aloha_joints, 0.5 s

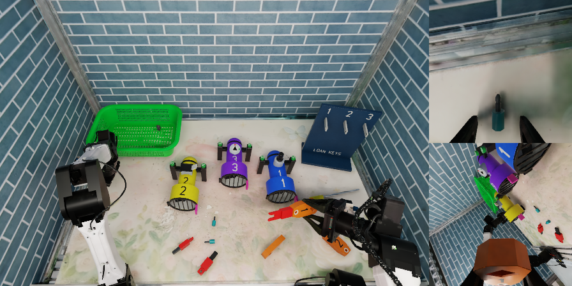R joints -16 34 40 -52 -57 76, 187 -211 228, 59 70 -40, -59 3 -81, 40. L joints 16 123 88 -43 -22 -63, 411 478 17, 8 41 -91, 99 -17 1, 45. Camera -106 45 886, 63 0 -78, -1 -100 0
[0.274, 2.154, 1.529, -0.752, -0.380, -1.105, 0.48, -0.281, 0.599, 0.701, -0.916, -0.991, 1.332, 0.42]

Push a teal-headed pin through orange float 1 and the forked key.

[0.274, 2.154, 1.529, -0.751, -0.377, -1.105, 0.00, -0.136, 0.638, 0.688, -0.775, -0.893, 1.418, 0.00]
